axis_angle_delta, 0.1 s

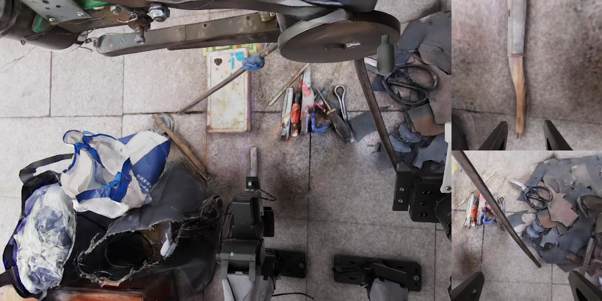R 276 -173 309, 49 2 -87, 1 -100 -2, 92. L 146 162 52, 16 11 -98, 1 -99 -11, 40. Camera 300 -1 855, 1 30 -96, 0 -96 -30

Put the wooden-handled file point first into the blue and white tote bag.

right position: 0.0 0.0 0.0; gripper: 9.2
left position: -0.4 0.8 -2.5; rotation: 0.00 -0.83 -0.55 2.5; gripper: 4.0
